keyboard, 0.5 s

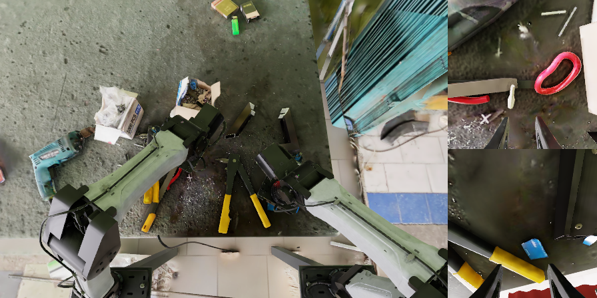R 138 697 71, -6 100 -2, 88 4 -48, 52. L -103 702 196, -15 98 13, 50 -4 87, 30. Camera 751, 0 96 29, 100 0 0

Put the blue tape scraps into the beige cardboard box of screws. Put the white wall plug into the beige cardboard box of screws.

R> x1 L> a1 w1 x1
